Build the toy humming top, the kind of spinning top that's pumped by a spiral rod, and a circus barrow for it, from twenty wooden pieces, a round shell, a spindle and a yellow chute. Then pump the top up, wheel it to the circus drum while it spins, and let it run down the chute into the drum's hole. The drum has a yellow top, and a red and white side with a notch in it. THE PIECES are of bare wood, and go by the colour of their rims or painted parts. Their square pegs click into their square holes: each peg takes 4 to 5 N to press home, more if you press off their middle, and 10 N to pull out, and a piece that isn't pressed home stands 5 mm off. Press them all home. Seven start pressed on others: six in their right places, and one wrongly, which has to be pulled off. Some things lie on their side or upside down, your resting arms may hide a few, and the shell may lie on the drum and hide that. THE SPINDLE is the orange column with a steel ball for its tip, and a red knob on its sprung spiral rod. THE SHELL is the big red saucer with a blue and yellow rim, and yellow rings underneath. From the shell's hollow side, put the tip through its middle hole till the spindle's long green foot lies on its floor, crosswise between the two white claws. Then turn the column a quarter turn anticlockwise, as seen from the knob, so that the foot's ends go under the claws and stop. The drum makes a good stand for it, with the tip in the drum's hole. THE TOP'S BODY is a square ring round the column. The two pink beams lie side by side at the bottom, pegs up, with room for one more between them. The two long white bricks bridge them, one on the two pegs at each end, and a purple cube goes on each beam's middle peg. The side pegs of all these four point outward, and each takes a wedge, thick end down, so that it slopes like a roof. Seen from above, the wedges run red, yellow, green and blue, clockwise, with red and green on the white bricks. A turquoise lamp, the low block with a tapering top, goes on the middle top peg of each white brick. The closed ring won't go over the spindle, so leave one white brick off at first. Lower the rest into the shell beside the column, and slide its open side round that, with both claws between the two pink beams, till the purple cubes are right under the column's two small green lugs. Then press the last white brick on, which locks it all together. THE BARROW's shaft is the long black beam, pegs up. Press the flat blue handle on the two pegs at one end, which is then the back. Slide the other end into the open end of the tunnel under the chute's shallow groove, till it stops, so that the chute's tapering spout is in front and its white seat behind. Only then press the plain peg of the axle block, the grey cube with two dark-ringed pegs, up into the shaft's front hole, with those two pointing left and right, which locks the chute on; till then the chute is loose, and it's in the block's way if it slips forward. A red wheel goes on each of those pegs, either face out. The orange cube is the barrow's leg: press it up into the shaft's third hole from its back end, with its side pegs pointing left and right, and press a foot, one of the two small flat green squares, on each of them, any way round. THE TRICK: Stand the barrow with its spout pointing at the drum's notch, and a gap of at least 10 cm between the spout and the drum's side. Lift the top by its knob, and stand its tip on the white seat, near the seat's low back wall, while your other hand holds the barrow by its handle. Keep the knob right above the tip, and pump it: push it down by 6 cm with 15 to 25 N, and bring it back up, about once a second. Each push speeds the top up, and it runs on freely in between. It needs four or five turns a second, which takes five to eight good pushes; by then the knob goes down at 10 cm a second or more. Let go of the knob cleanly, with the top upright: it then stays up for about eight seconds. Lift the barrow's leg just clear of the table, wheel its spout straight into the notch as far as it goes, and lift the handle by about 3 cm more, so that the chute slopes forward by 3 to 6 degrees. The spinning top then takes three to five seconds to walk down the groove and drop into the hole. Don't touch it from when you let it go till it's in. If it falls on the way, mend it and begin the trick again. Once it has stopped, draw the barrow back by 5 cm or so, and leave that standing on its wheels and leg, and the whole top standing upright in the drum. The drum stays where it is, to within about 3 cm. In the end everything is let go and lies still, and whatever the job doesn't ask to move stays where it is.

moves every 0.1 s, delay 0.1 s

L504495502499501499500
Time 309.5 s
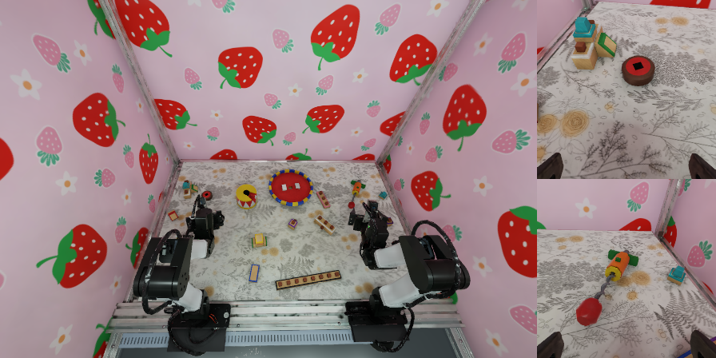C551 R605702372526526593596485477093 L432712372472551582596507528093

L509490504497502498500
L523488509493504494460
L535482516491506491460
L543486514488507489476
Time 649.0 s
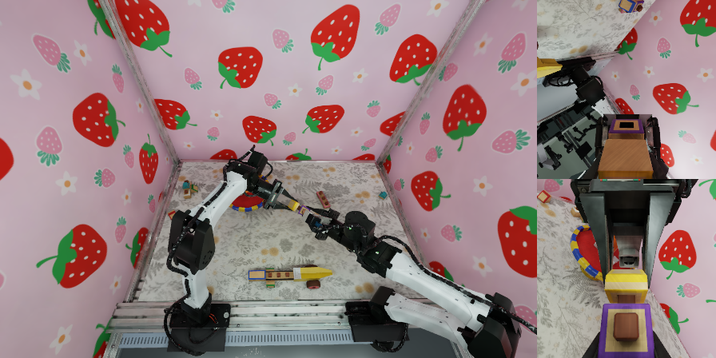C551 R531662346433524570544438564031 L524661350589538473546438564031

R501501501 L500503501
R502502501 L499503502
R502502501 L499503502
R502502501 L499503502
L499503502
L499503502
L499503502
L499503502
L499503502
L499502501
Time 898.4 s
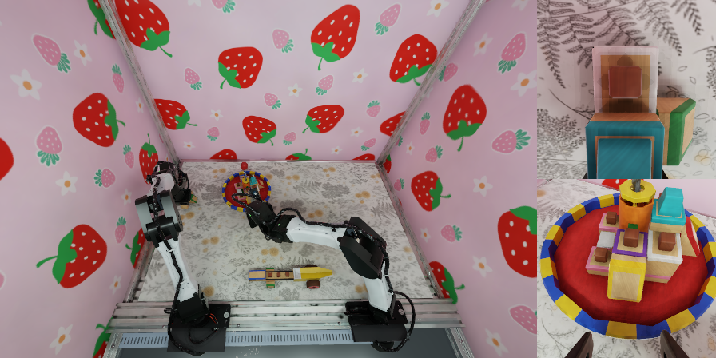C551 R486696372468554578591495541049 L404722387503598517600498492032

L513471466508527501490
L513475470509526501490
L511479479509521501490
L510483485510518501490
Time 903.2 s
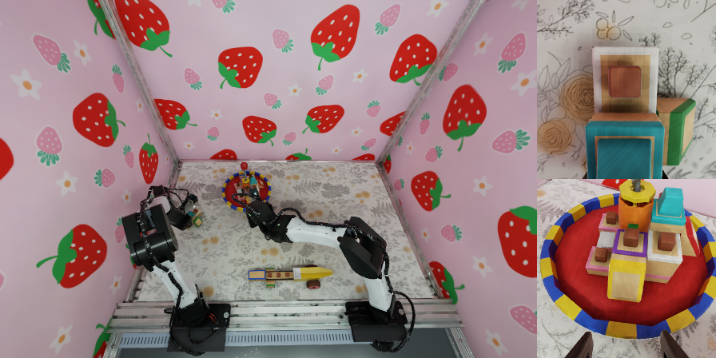C551 R486696372468554578591495541049 L411725366514596523586500450032

L499501500500500501512
hold
L500501498
L501501498
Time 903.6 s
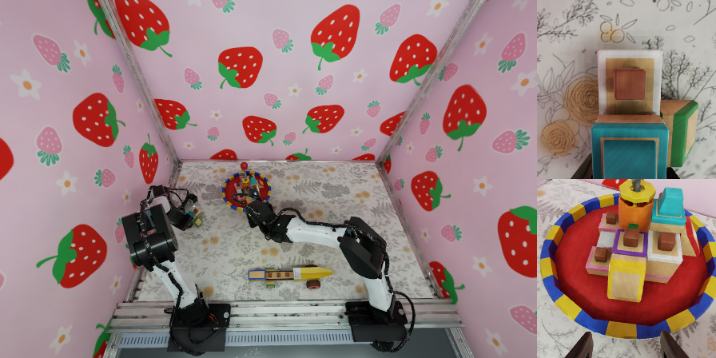C551 R486696372468554578591495541049 L411725366513596524586501450044

L501501498
L500501498
L499491496
L498481494
L497474492
L495468493
L496463497501496503500
L499462499500492504500
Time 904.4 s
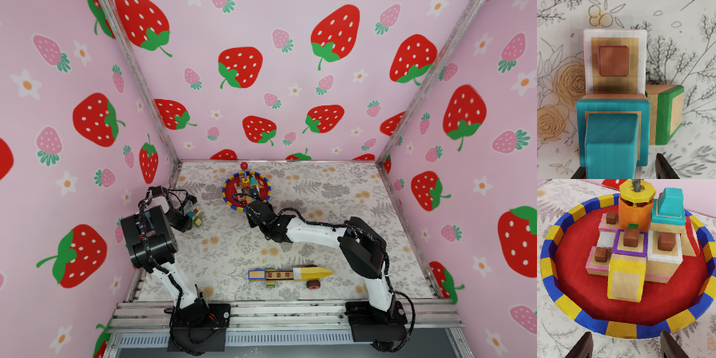C551 R486696372468554578591495541049 L411722363514597521587498451044

L504467499498486506500
L509473499496480507500
L512479500496476508507
L512482500496473509507
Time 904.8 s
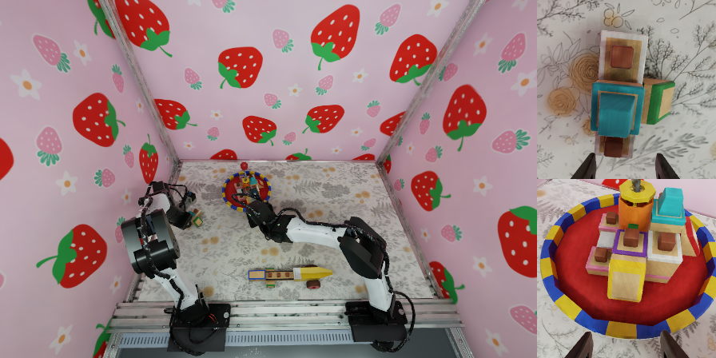C551 R486696372468554578591495541049 L414716362506598518593501463047

L509485498498470509500
L508486497499469510500
L507487496501469511500
L507488496503469511500
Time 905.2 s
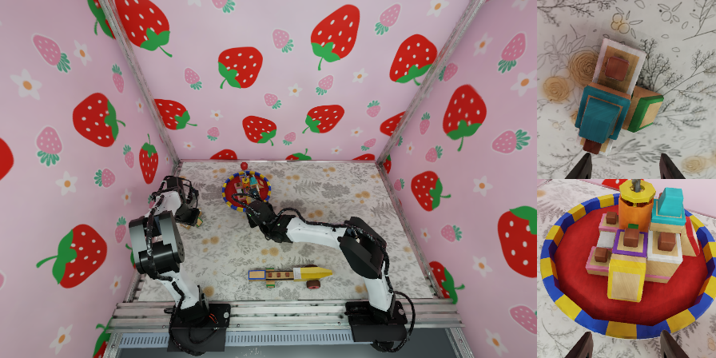C551 R486696372468554578591495541049 L418715363495599515598507484050

L506488496505469511500
L505487498507469512500
L504486501510469513500
L504485503513470513500
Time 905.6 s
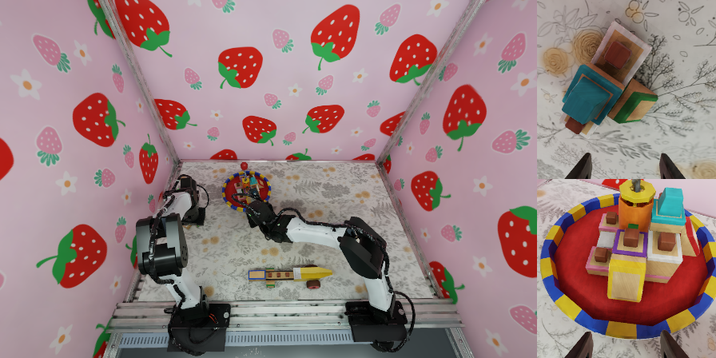C551 R486696372468554578591495541049 L423715361481597512598518512050

L503485503515470513500
L502484504517470512500
L502483505518471512500
L502483505520472512500
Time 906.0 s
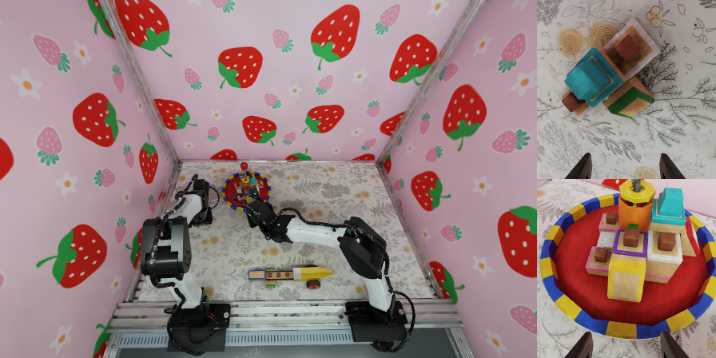C551 R486696372468554578591495541049 L426715361468594515589525537050

L501483506521473511500
L501484506523473511500
L499484507524474510500
L500484508525475510500
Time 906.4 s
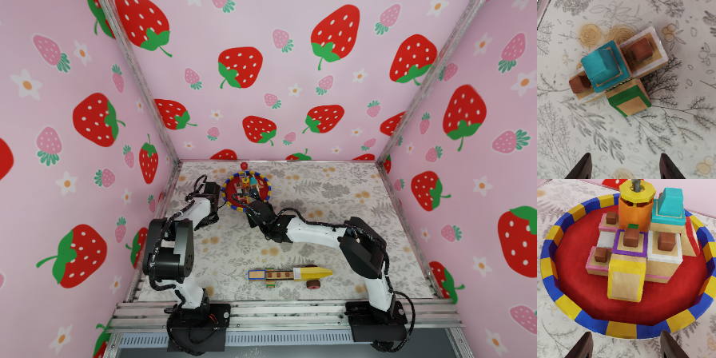C551 R486696372468554578591495541049 L429714361456588520577525560050

L498486509527476509500
L497487510528477508500
L494493510527479507500
L491495512525482506500
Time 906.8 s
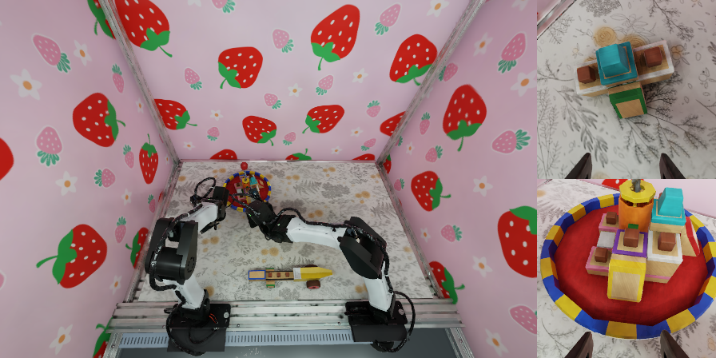C551 R486696372468554578591495541049 L430715362447581527562515577050

L491497513522485506500
L493495511516490505500
L493496509511493505500
L493498507508495504500
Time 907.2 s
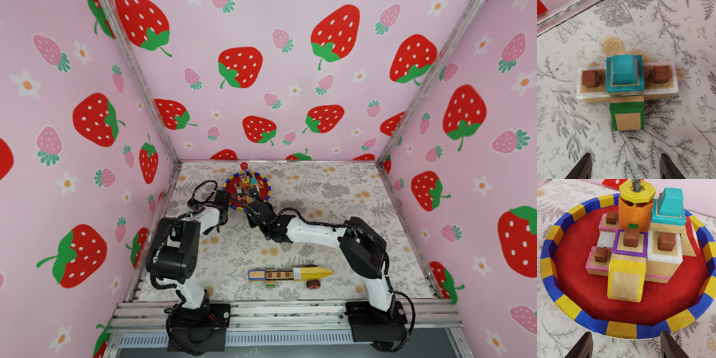C551 R486696372468554578591495541049 L429716364443575532553504585050

L492500505506496504500
L491502504504497504500
L491502504504497504500
L491500504504497505500
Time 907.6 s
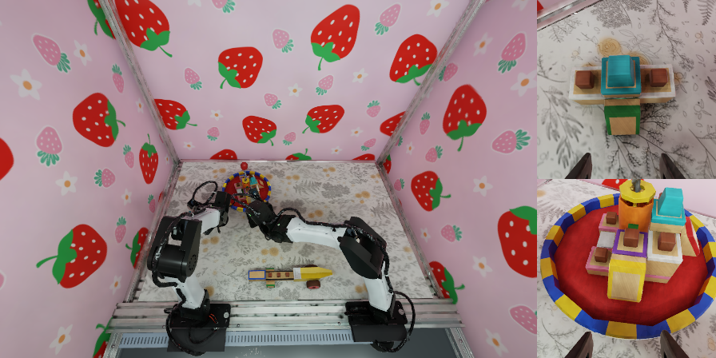C551 R486696372468554578591495541049 L429718365443574534552501585050

L491498502503497505500
L492496502502498505500
L492494501502498504500
L492495501502498504500
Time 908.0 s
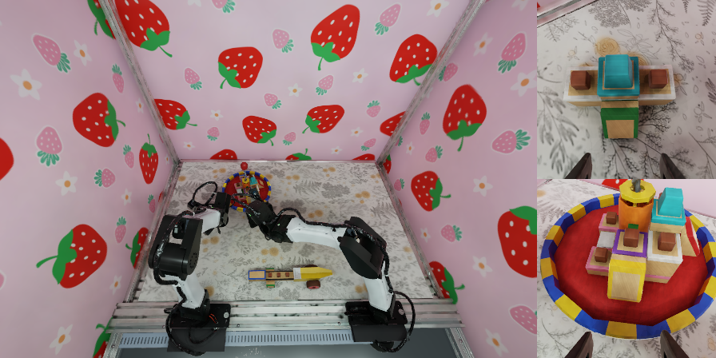C551 R486696372468554578591495541049 L428719366442574535552500585050

L492495500501498504500
L494495500501498504500
L496496500501499503500
L498497500
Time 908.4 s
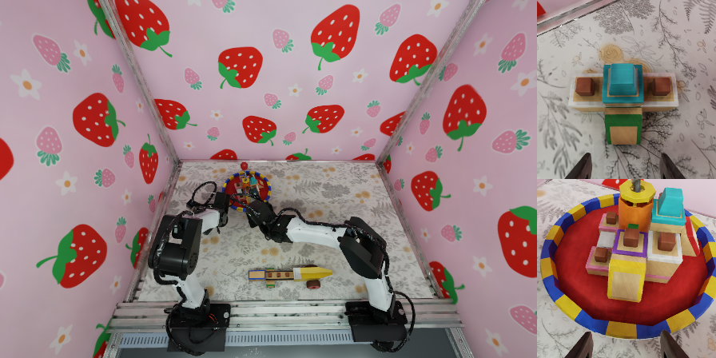C551 R486696372468554578591495541049 L427718366439571535550501586050

hold
hold
hold
hold
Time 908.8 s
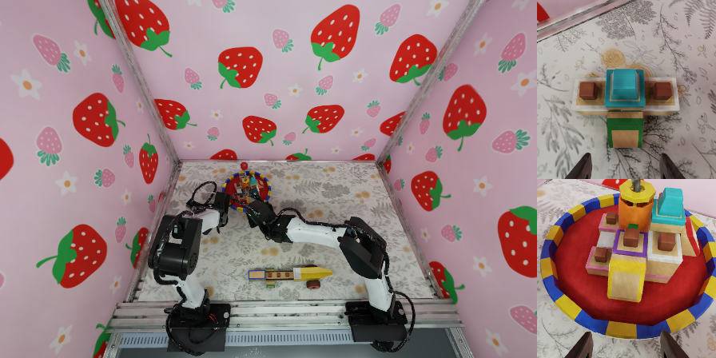C551 R486696372468554578591495541049 L426718366439571535550501587050

L496505502
L491510505
L492510505
L493512506
L495512507
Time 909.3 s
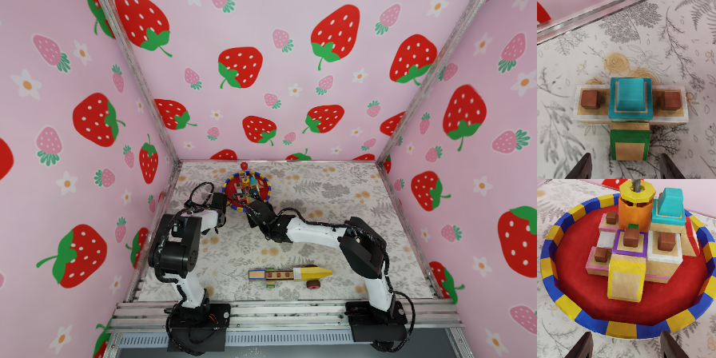C551 R486696372468554578591495541049 L423720367438570534549501587050

L495512507
L495512506500502498500
L498510506500503498500
L499510506500503497500
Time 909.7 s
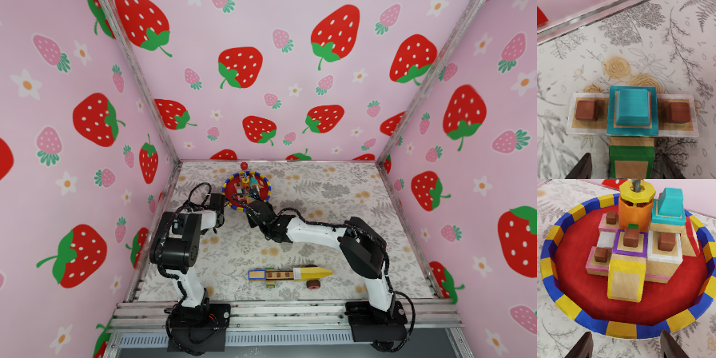C551 R486696372468554578591495541049 L421722367437569534548501588050

L500511507499503497500
L499512506499503497500
L501511505499503497500
L503508505500503497500
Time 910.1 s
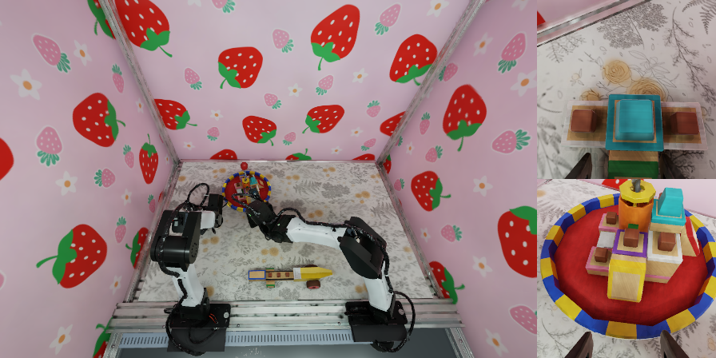C551 R486696372468554578591495541049 L419724368436569535549501587050

L504506504500503497500
L505506503499502496500
L505506503499502496500
L505506503499502496500
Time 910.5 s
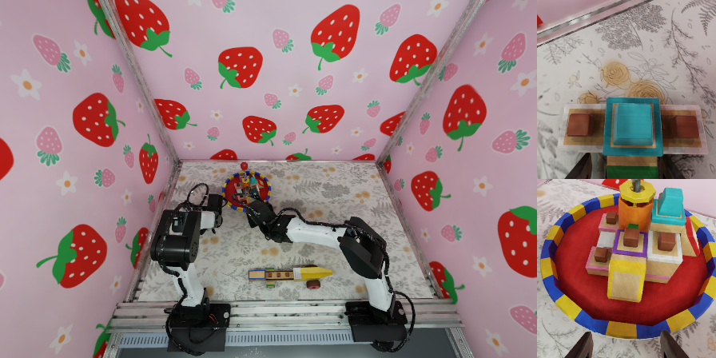C551 R486696372468554578591495541049 L419724369437569535549500587050

L504505502499502497500
L502502502
L501500503
L500499502
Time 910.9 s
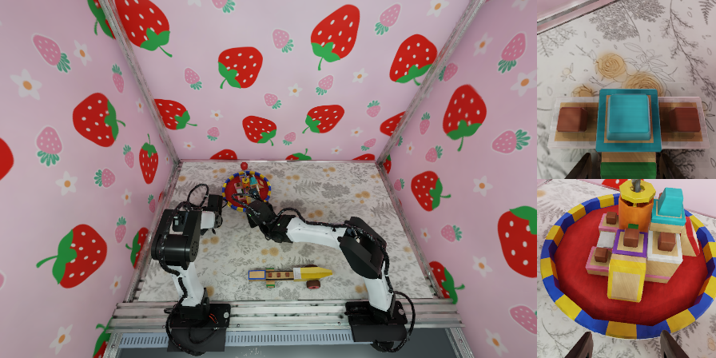C551 R486696372468554578591495541049 L420726369439571535550500586050

L500499502
L500498502
L500498502
L500498502
L500498502
L500498502
L500498502
hold
